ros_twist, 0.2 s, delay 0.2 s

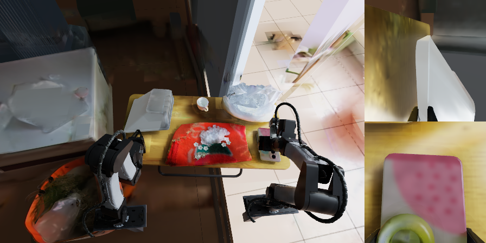R 264 -370 26, 46 -6 -88, -14 -99 0, 83. L 362 237 50, 97 1 -26, 26 0 97, 10. Camera -141 48 968, 51 -2 -86, -8 -100 -2

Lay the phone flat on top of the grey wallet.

right_twist: {linear: {x: 0.001, y: -0.003, z: 0.001}, angular: {x: 0.00, y: 0.01, z: 0.00}}
right_gripper: {position: 0.060}
left_twist: {linear: {x: 0.001, y: 0.001, z: 0.002}, angular: {x: 0.00, y: 0.01, z: 0.01}}
left_gripper: {position: 0.000}
